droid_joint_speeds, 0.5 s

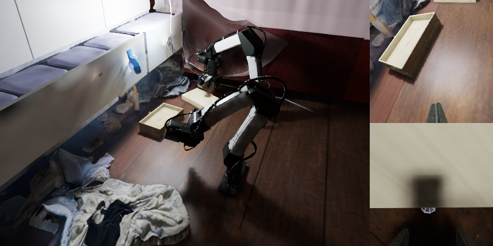R joints -19 104 75 -60 0 -86, 312 -360 62, 0 -1 -100, 92 -40 1, 50. L joints 23 67 33 -36 59 95, 246 197 122, 49 -72 -48, -86 -32 -40, 0. Camera -162 1102 851, 34 -76 -56, -91 -40 0

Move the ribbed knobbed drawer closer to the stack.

[0.00, 0.05, -0.13, 0.18, 0.00, 0.00, 0.46, 0.00, 0.00, 0.00, 0.00, 0.00, 0.00, 1.00]
